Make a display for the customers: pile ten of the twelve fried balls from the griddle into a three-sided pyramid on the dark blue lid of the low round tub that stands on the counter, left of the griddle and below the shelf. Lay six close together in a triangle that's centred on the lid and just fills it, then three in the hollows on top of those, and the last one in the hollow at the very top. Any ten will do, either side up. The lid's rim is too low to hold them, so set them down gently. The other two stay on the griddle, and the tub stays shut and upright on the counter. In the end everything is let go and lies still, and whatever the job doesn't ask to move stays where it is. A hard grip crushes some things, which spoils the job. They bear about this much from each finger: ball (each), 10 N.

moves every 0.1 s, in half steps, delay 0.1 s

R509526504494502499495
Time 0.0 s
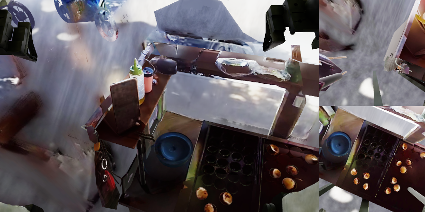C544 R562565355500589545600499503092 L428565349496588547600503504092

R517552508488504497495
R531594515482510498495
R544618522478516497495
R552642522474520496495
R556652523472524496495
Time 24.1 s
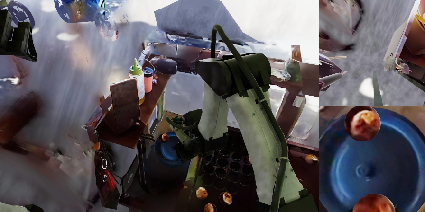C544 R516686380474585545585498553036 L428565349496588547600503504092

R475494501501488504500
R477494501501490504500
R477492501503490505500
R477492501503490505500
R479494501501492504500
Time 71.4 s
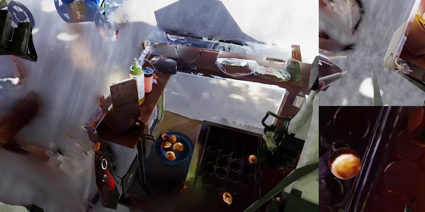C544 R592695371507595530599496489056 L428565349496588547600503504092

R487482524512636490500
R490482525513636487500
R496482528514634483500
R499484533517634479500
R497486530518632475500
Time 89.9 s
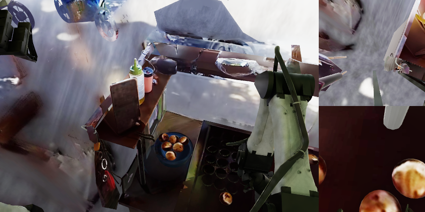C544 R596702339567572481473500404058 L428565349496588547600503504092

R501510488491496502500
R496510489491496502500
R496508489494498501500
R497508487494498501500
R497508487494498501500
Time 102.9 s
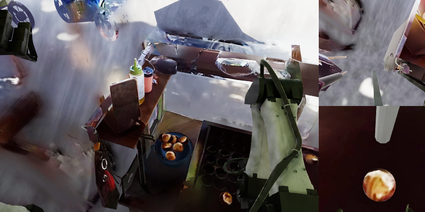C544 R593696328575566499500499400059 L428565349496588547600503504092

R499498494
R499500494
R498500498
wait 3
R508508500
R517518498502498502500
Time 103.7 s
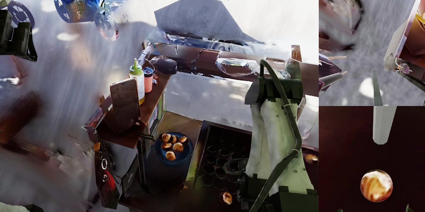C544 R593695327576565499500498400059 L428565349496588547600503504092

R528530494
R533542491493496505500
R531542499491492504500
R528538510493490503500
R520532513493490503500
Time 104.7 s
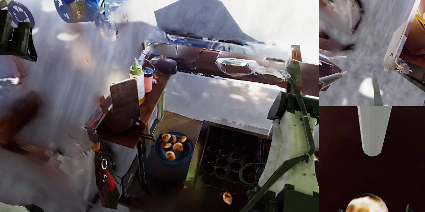C544 R602702324576565496498497400059 L428565349496588547600503504092

R501510515
R499510512
R500510510
R500506508
R501502506
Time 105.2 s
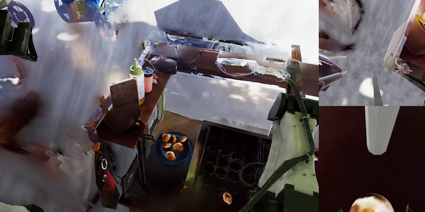C544 R602703326575566499500498400059 L428565349496588547600503504092

hold
hold
hold
R500500500500502498495
R500500500500502498495
R500500500500502500495
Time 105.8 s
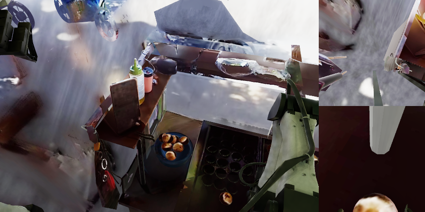C544 R602704327575566500501498400056 L428565349496588547600503504092

R501498496498502500495
R500498498498502500495
R500498498500500500495
R502496500500500498495
R502496502500500498495
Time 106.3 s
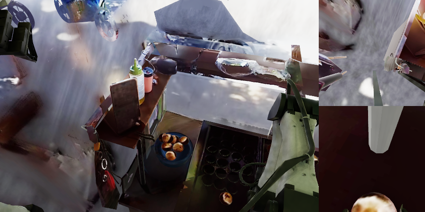C544 R602704326575567499501497400047 L428565349496588547600503504092

R502496500500500498495
R502498500500500498495
R502498500500500498495
hold
hold
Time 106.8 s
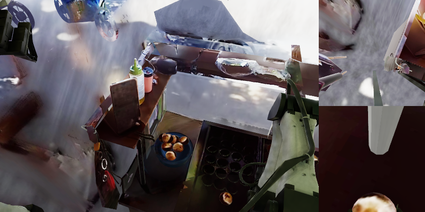C544 R602704326575566499500498400038 L428565349496588547600503504092

hold
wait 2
R495472515504498499500
R493444531509498498500
R470422526508496500500
R448414521508496500500
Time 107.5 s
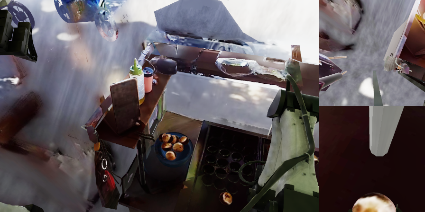C544 R602701326575566499501497400038 L428565349496588547600503504092

R418440539497466514500
R403464568492438527500
R398490598484412535500
R390506607473394539500
R374502613474378533500
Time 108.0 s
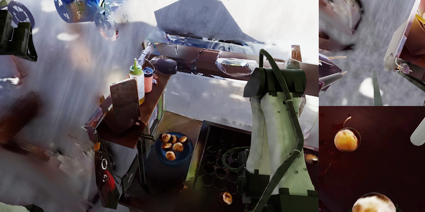C544 R586690339565574519533495406038 L428565349496588547600503504092

R357490618481366529500
R340474612490360525500
R330462608501360525500
R330456593508358518500
R331456579513356515500
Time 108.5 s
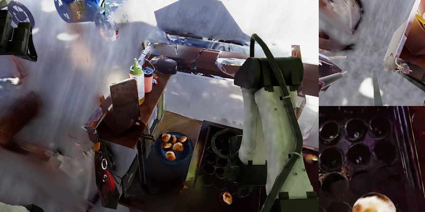C544 R563687359524584548590499457038 L428565349496588547600503504092

R338460556520356511500
R341456551529356508500
R340456544537358510500
R334454545542358514500
R345460543535382516500
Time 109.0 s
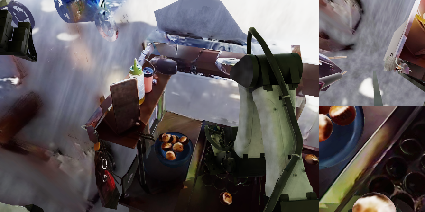C544 R539683369476579556593503537038 L428565349496588547600503504092

R358466540529404517500
R386474532521434515500
R410480525513458513500
R443492506504474511500
R463500492498482510500
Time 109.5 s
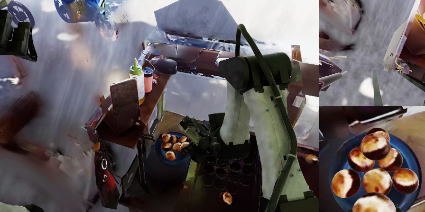C544 R519679380448569550567497574038 L428565349496588547600503504092

R476502487496486507500
R478500489496488507500
R479498491498490508500
R479498491498490508500
R481498492498490508500
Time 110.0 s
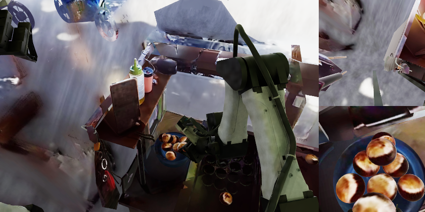C544 R517680379445568548565498576038 L428565349496588547600503504092

R487498493499494506500
R493500496
R497502497
hold
hold
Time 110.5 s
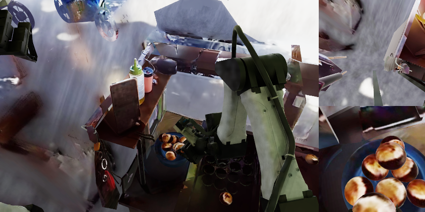C544 R515680378442567546562501578038 L428565349496588547600503504092

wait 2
R487502511
R472506523
R465512529
R469518528
R483524519497506497500
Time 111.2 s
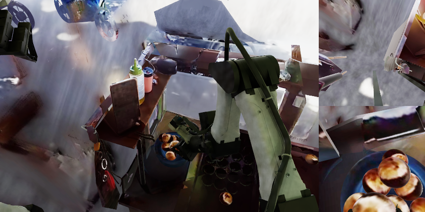C544 R510680382440565546560500580038 L428565349496588547600503504092

R493524515497506497500
R500522508497506497500
R503518507497506497500
R503512505497506497500
R503508505498504498500
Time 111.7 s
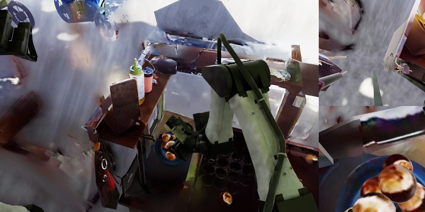C544 R507684384440566545561500580038 L428565349496588547600503504092

R505506503
R506506501
R506506501
R506504501
R506504501
R504504501
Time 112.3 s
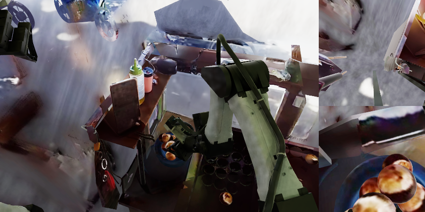C544 R507684384441566546561500579038 L428565349496588547600503504092

R504502501
hold
hold
hold
hold
R500500500500502500522
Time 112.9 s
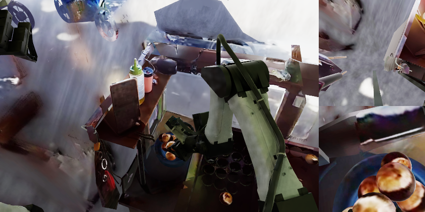C544 R508685384441567546562500579038 L428565349496588547600503504092

R500500500500502500522
R500500500500500500511
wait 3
R508472512506500501500
R517444526512502503500
R525438516512502503500
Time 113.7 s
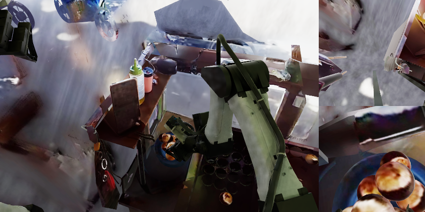C544 R508684384442567546562500578059 L428565349496588547600503504092

R530432505510500502500
R544448479508498502500
R555466457
R582484426502490492500
R602492410500484484500
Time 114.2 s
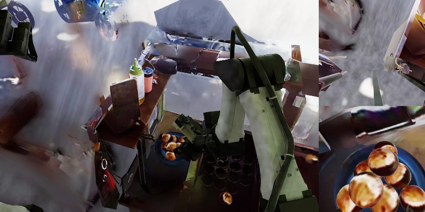C544 R517680379443567548564500576059 L428565349496588547600503504092

R616510403498466463500
R618528403498450446500
R618520401498436446500
R627510401497428448500
R621502418502430455500
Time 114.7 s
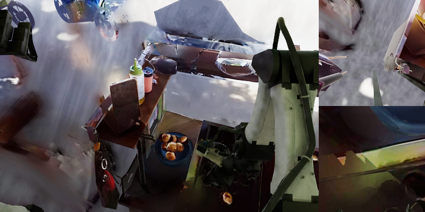C544 R538687356453585524553505585059 L428565349496588547600503504092

R609504436505430460500
R573518467508446471500
R545530492511460480500
R522524501509476488500
R510516490501486494500
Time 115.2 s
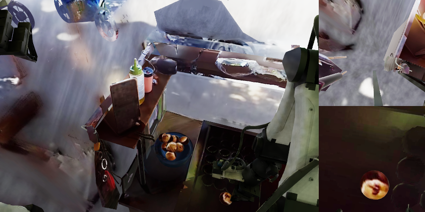C544 R555690343466594505521502598059 L428565349496588547600503504092

R507504495503492497500
R504500499
R504500499
R503500497
R503500497
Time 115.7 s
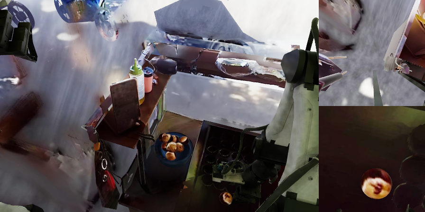C544 R556692342468595505517501599059 L428565349496588547600503504092

R501500496
R501500494
R499500494
R499500494
R499500496
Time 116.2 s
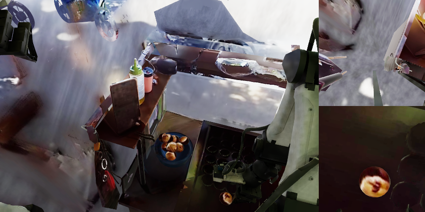C544 R557692343468595506516500599060 L428565349496588547600503504092

hold
R494514501
R489530504498502502500
R480544498
R480550508
R480542516
R482534515
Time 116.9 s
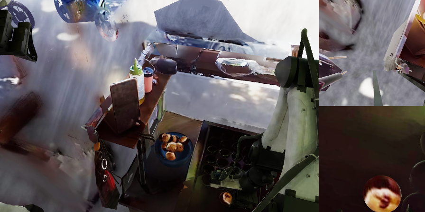C544 R555699341468595504517501599060 L428565349496588547600503504092

R485524513
R487520513502500500500
R491512514
R493506513
R495502513
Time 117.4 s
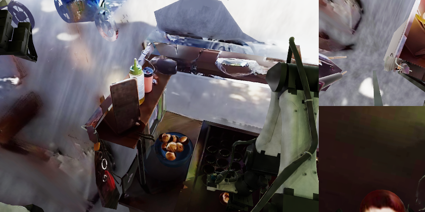C544 R553704341468595504516501599060 L428565349496588547600503504092

R495502513
R495502511
R496500509
R497500503
hold
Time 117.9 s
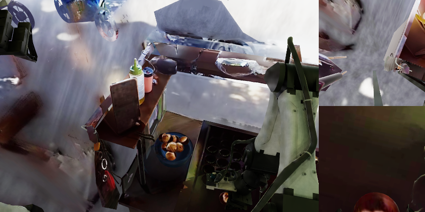C544 R553704343468595505517501599060 L428565349496588547600503504092

hold
hold
R498500502500500500495
R498500500500500500495
R498500500500500500495
R500500500500500500495
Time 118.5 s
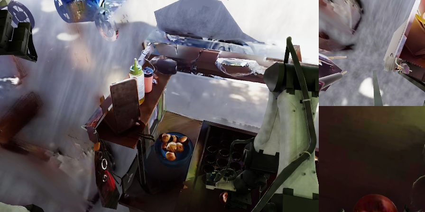C544 R553704343468595505517501599055 L428565349496588547600503504092

R500500500500500500495
R500500500500500500495
R500500500500500500495
R500500500500500500495
R500500500500500500495
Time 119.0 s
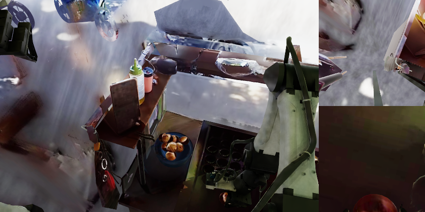C544 R553704343468595505517501599045 L428565349496588547600503504092

R500500500500500500495
R500500500500500500495
R500500500500500500495
hold
hold
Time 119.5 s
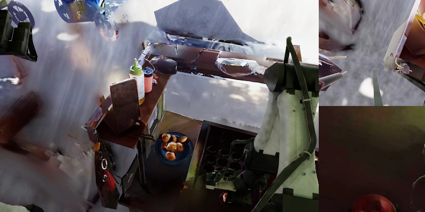C544 R553704343468595505517501599037 L428565349496588547600503504092

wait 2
R506474512504502499500
R511448525509502498500
R518424522509502498500
R523408515506500499500
R501416531502484500500
R483430558502470500500
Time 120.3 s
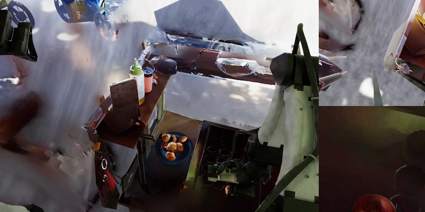C544 R554694345468595505517500599037 L428565349496588547600503504092

R453454600504456499500
R430470638511450498500
R421462650511454498500
R420456636506462499500
R426456619504470501500
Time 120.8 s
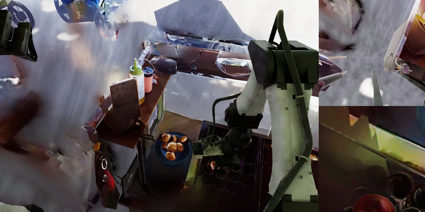C544 R541685366468595494489502599037 L428565349496588547600503504092

R429456617506476499500
R438472595504484499500
R442486575504490501500
R457500546
R467504529
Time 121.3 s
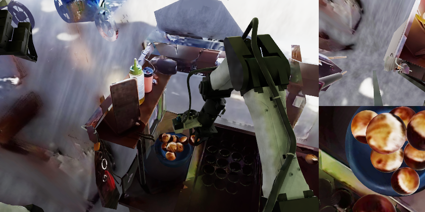C544 R527679387468595493475499597037 L428565349496588547600503504092

R480502516
R490498508
R498498502
hold
hold
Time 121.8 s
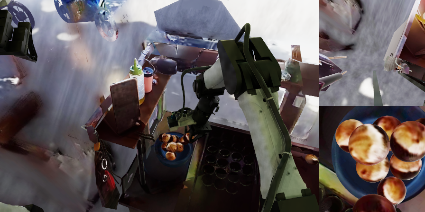C544 R523680390469595493475499597037 L428565349496588547600503504092

R490500508
R478502516
R467508521
R461510520
R466514513
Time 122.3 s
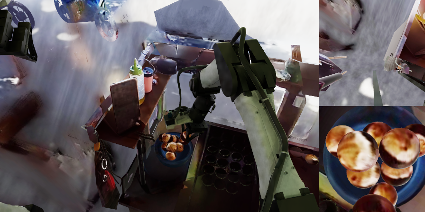C544 R520681393469595492475500597037 L428565349496588547600503504092

R474514505500502500500
R484514500
R487514501
R489512502
R491510504
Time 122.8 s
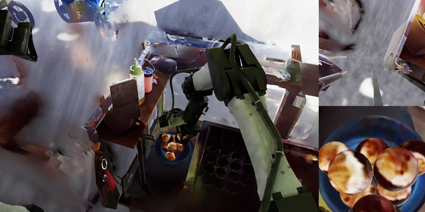C544 R516684392469595490475502597037 L428565349496588547600503504092

R494504507
R496502507
R498502508
R498502508
R498502508
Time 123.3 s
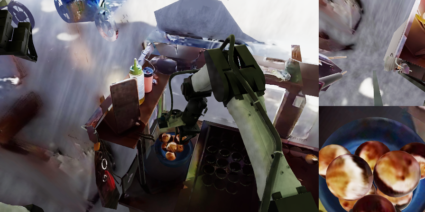C544 R515685392469595491475502597037 L428565349496588547600503504092

R499500506
R499500504
hold
hold
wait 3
R500500500502500500522
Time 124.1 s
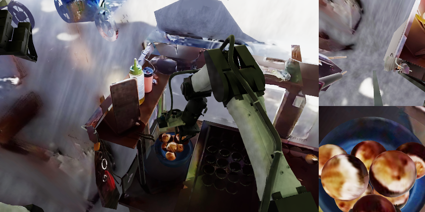C544 R515685393469595492475500597037 L428565349496588547600503504092

R500500500500500500522
R501500496500500500511
R501500494
R501500494
R501500494
R513472513504502501500
R524442532510504502500
R531434534512504503500
R535428535512502503500
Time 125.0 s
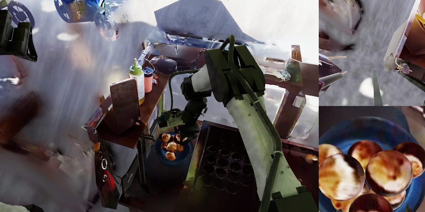C544 R515684394468595493476499597058 L428565349496588547600503504092

R547438510508500502500
R554454487506498499500
R571474456502508500500
R587484442502516500500
R579502456500554502500
